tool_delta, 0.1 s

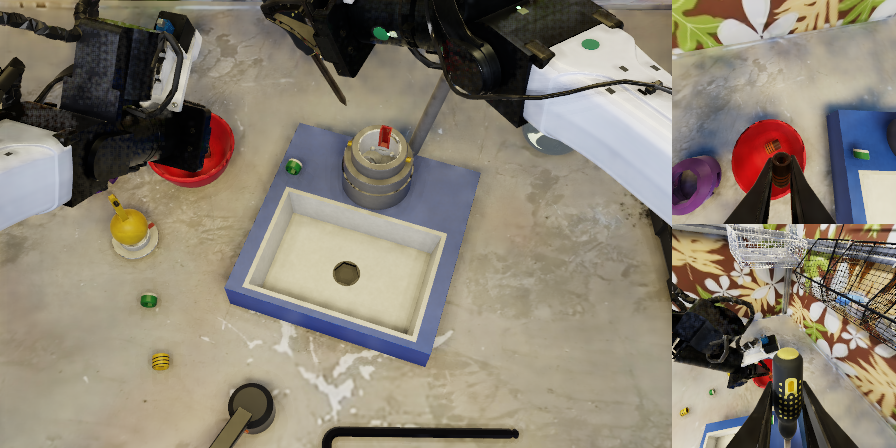R -44 407 444, -81 35 46, 46 -8 88, 27. L -161 594 451, 22 74 64, 95 -2 -30, 17. Camera 696, 0 88 48, 100 0 0

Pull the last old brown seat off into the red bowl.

R500500500500500500473 L507489499499497504483
